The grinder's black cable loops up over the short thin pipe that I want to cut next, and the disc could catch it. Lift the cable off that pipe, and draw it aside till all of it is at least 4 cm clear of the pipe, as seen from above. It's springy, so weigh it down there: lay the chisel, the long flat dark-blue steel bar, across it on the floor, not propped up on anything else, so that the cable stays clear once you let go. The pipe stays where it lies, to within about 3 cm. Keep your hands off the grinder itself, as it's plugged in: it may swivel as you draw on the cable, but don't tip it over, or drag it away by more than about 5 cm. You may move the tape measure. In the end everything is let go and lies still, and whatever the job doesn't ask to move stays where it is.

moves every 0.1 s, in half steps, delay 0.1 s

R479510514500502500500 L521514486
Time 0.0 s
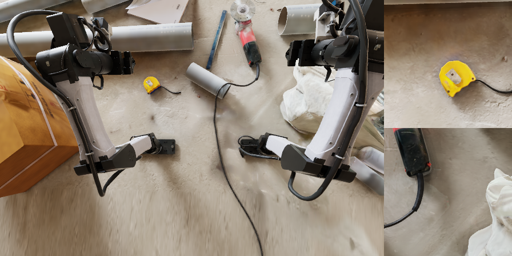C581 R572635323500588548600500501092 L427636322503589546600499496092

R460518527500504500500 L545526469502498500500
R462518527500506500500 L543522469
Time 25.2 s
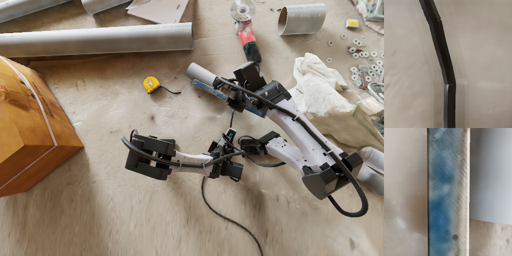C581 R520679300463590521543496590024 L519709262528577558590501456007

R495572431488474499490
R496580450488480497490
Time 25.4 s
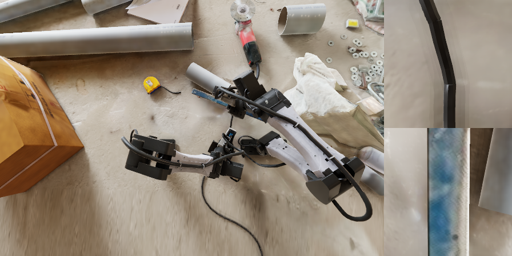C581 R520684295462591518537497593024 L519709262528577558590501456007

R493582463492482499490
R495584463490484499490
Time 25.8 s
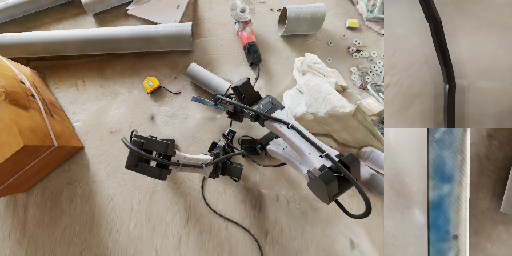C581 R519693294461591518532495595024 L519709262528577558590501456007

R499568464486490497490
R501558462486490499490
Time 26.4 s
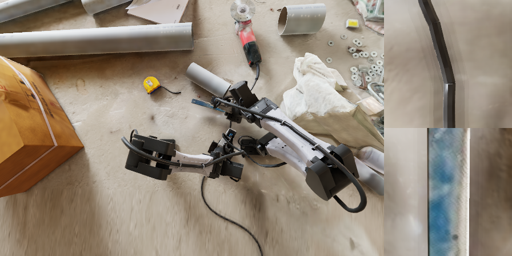C581 R519700294461590518530494595024 L519709261528578556590500455007

R505552458484492497490 L502496502
R507552458484494497490 L502496502
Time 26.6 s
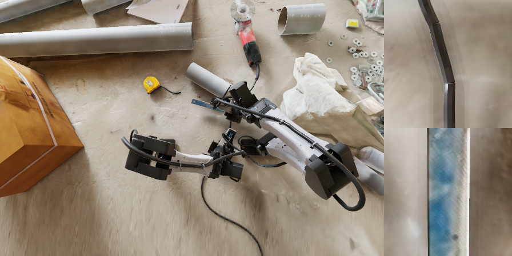C581 R518701294461590518529494595024 L519709261528578556590500455007

R507548458482494497490 L502496502
R507544456482494497490 L502496502
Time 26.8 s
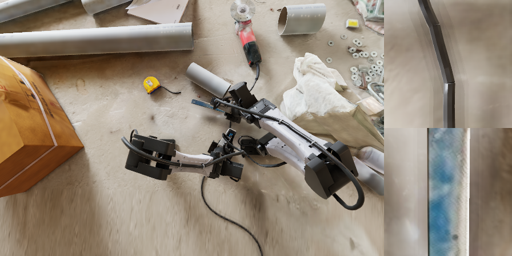C581 R518703294461590518529494595024 L519709261527578556590500455007

R507540456482494497490 L502496502
R507538456484494497490 L502496502
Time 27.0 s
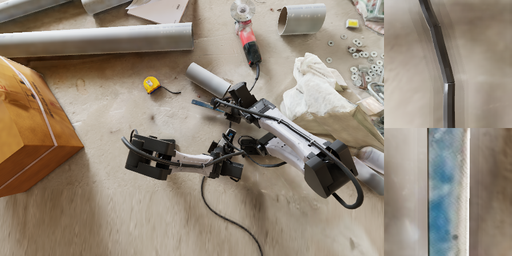C581 R518703294461590518529494595024 L519709261528578556589501455007

R507536458484494497490 L502496502
R507538458484494497490 L502498502
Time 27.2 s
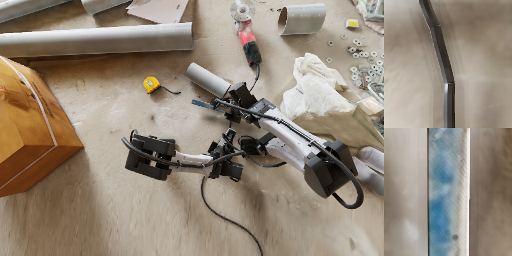C581 R519703294461590518529494595024 L519709261528578556589501455007

R505530462484494499490 L502498504
R500520470488496501490 L500498504
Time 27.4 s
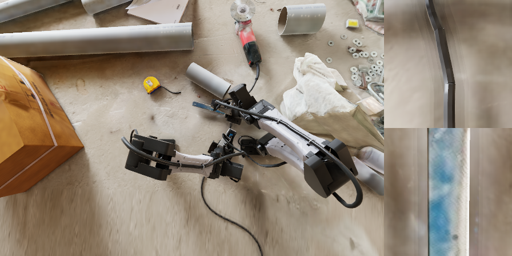C581 R519706292462591515528496596024 L519709261528578556589501455007

R496510480492496503490 L500498504
R497506486494498502490 L500498504
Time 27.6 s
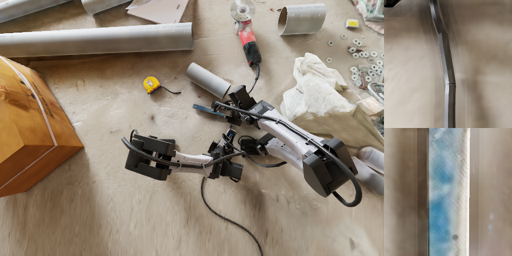C581 R519707290462592513527498596024 L519709261528578556589501455007

R499504492 L502498504
R500502496 L502498504
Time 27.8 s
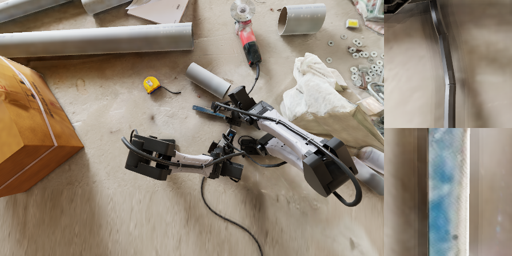C581 R519707289461592511527499596024 L519709261528578556589501455007

L500498504
L500498504
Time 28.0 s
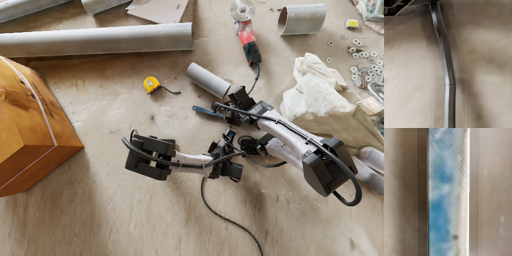C581 R519707289461592511526500596024 L519709261528578556589501455007

L500498504
R502502498498502500522 L502498504502500500536
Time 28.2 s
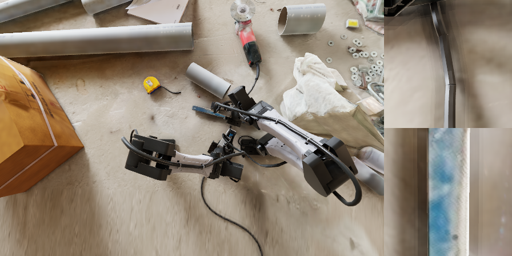C581 R519707289461592511526500596024 L519709261528578556589501455007

R502500498498502500522 L500498502502500500536
R502500500500500498518 L500502500500500500523
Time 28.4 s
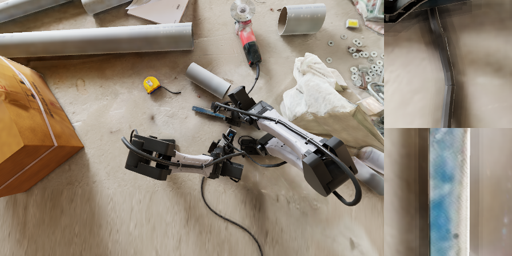C581 R518707289460591509526502597035 L519708261528577558589501455030

R508502507504502494500 L494508498
R509502509504502494500 L494508498
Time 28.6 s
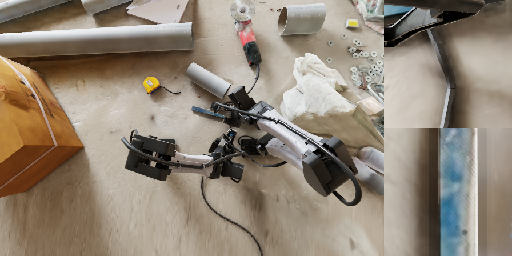C581 R518707288459591508526503597044 L520708262528576558590501455042

R509502509504502494500 L494508496
R509476509504502494500 L492490493
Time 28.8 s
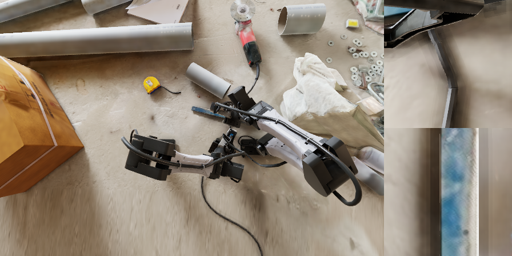C581 R518707288459591508526503597044 L520708262528576558590501455042

R507448511504502494500 L491470489
R504406526510504501500 L493438487
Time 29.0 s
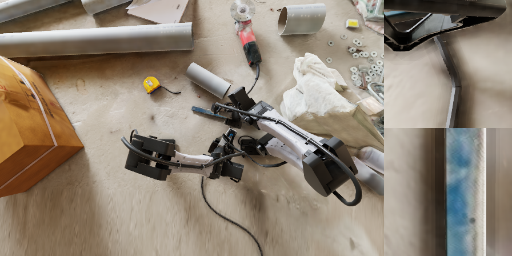C581 R520707286463593506526505596044 L518708262527576559589503456042

R503378536513504507500 L503412484495500492500
R518374552515514509500 L499402486493500489500
